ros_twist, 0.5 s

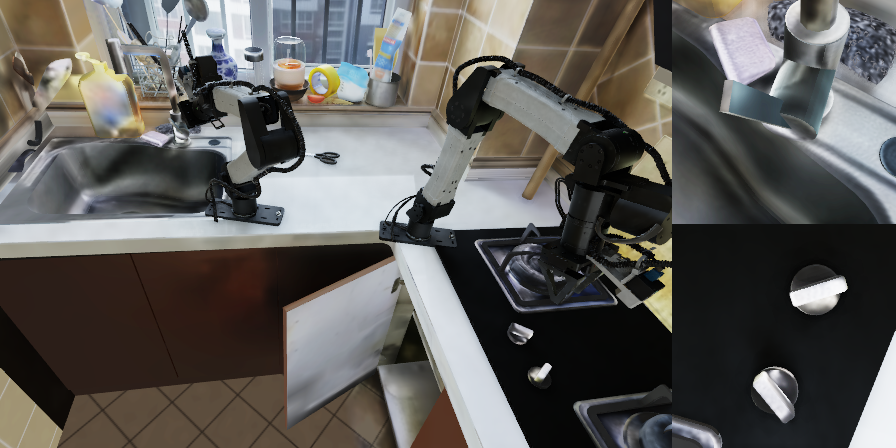R -305 -427 189, -23 -14 -96, -54 84 0, 49. L 194 425 161, 54 62 -57, 76 -65 1, 48. Camera -760 -41 663, 76 3 -65, 11 -99 8

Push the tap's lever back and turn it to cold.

right_twist: {linear: {x: 0.000, y: 0.000, z: 0.000}, angular: {x: 0.00, y: 0.00, z: 0.00}}
right_gripper: {position: 0.050}
left_twist: {linear: {x: 0.000, y: 0.000, z: 0.000}, angular: {x: 0.00, y: 0.00, z: -0.01}}
left_gripper: {position: 0.047}
